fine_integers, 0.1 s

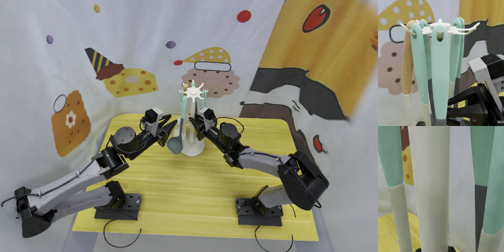R 305 -8 254, 68 74 1, 74 -68 0, 19. L 225 73 351, 73 -69 0, -69 -73 0, 30. Camera -165 0 926, 54 1 -84, 4 -100 1
30513,-788,25418,-17251,-7560,-17328,1931,22474,7258,35075,17826,-7080,17760,3003

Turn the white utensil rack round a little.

30468,-696,25413,-17971,-6713,-18089,675,22476,7259,35090,17840,-7074,17764,3023
